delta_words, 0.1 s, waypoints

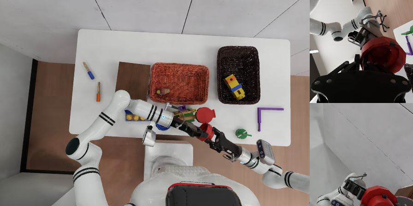R 209 691 -72, -84 -18 51, 27 68 68, 58. L 178 653 -64, 92 12 -37, 1 95 32, 6. Camera 955, -1 100 8, 100 1 0

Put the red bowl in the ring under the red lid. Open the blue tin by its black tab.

R right 4 tipaway 0 open 1 L near 2 tipaway 1 cw 1 close 6
